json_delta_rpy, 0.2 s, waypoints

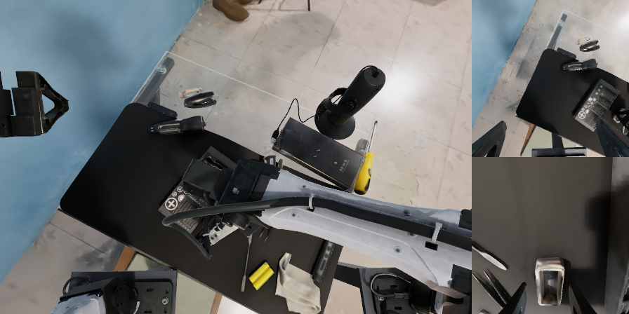R 178 62 26, 1 0 -100, 77 64 1, 41. L 279 348 317, 48 -2 -87, -2 -100 1, 92. Camera 118 85 587, 32 -2 -95, -1 -100 2

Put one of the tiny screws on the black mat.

{"right": {"position": {"x": 0.6, "y": -0.2, "z": 1.0}, "rotation": {"roll": -0.1, "pitch": -0.2, "yaw": -0.1}, "grip": 0.46}, "left": {"position": {"x": 0.0, "y": 0.0, "z": 0.1}}}
